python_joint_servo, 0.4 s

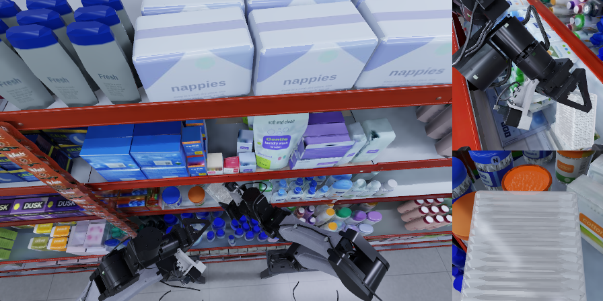R joints 43 65 19 14 -4 1, 226 6 101, 56 63 -53, 72 -69 -7, 69. L joints -56 10 42 -55 7 98, 79 89 250, 41 -81 -41, -12 40 -91, 81. Camera -84 11 980, 51 -1 -86, -6 -100 -2
right.servo_j([0.747, 1.127, 0.337, 0.237, -0.077, 0.023])
right.gripper.move(0.069)
left.servo_j([-0.972, 0.177, 0.728, -0.968, 0.128, 1.705])
left.gripper.move(0.081)

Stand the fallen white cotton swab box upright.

right.servo_j([0.769, 0.852, 0.301, -0.064, -0.265, 0.004])
right.gripper.move(0.064)
left.servo_j([-0.997, 0.188, 0.747, -0.981, 0.145, 1.695])
left.gripper.move(0.082)
